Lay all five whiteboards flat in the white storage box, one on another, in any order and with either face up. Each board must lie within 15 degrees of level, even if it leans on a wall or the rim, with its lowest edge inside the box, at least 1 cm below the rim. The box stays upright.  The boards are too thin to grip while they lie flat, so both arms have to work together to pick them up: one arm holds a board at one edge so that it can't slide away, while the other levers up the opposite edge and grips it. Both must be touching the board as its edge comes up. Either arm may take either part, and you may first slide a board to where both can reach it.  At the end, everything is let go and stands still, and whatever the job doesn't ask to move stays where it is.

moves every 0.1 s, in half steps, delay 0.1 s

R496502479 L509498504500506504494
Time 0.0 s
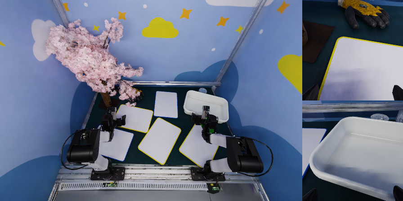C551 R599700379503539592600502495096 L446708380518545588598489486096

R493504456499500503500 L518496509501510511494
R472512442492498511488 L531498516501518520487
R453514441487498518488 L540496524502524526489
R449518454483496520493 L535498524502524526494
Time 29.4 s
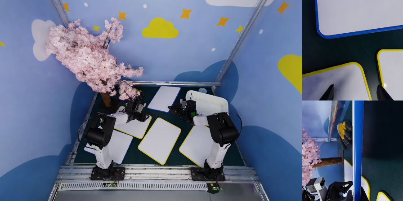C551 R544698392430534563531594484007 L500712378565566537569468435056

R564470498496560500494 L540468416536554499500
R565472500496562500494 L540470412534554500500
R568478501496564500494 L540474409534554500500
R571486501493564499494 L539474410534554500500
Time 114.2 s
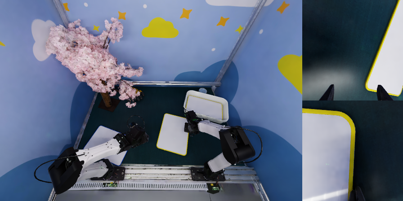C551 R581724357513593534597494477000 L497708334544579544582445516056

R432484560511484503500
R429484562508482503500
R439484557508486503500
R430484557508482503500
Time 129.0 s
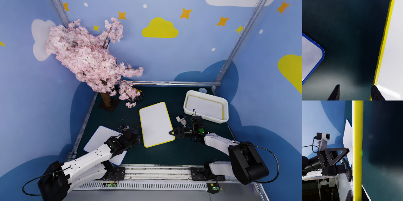C551 R537690337405529515531594512007 L480707334529580552582451530041

R539486502481542494494 L415512524497484520492
R541498506478544493494 L416510521497484520500
R542502512479546495494 L414512516494484519493
R543502518482548496494 L413510511494484519493
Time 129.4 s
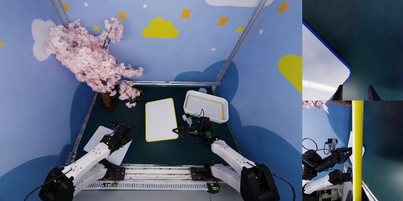C551 R542682336409529529532595506007 L466709339515583553581459541030

R541504519483548498494 L414508509493484517500
R542504523485548497494 L416506503491484518492
R542504528486550498494 L413506498490482516492
R543506530486550498494 L416506494489482517495
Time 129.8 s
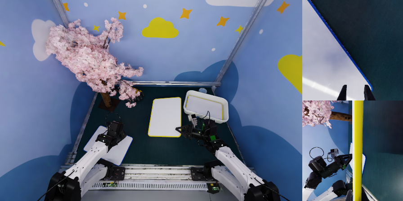C551 R546678338415529544532595499007 L451710341502585552578467552019

R542506532487550498494 L414510486488482515492
R544506536488552499494 L414510482485482515492
R542504537490550498494 L415510479485482515500
R542500537493550499494 L418510473484482513495
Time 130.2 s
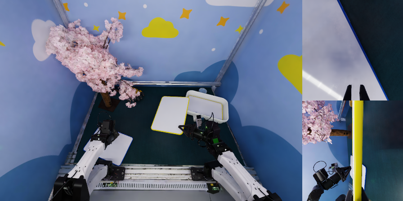C551 R550677340424530557531595491007 L438710340490587548573474563011

R542496541496552500494 L421512465483482511495
R543490543497552499494 L422510462483482511500
R545484547500552500494 L425512456480482510496
R548480549501554502494 L427512450480482508500
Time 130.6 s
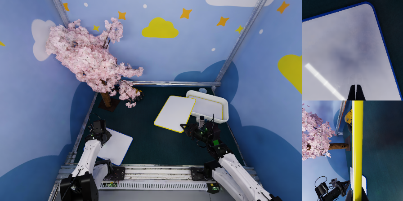C551 R554677344436534569530594481007 L423712335479590539564483575000

R547472550504554503494 L429512447480482508500
R548466554505554502494 L433512440480482506500
R549464555508554503494 L437512436479482504500
R550466557508554503494 L440510432479482504500
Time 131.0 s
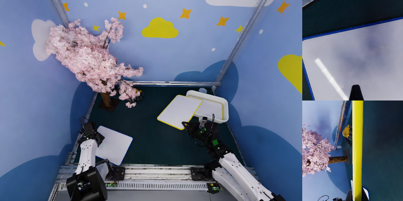C551 R558676348449536579527593475007 L411714327472592528554491584000

R551468559508556503494 L447514428478482500500
R552462561511556503494 L451516424478482500500
R552454561513556504494 L456516424478482498500
R558452569516562505494 L467522429480484497500
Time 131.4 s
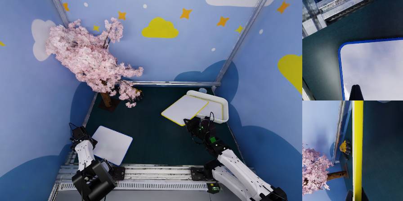C551 R562677353463539584525592468007 L403715318469594518543497590000

R564452575516566505494 L475526434482486496500
R570454583518570504494 L489522456487494498500
R576454585519574506494 L499518471490498498500
R579454587521574505494 L506514486493502499500
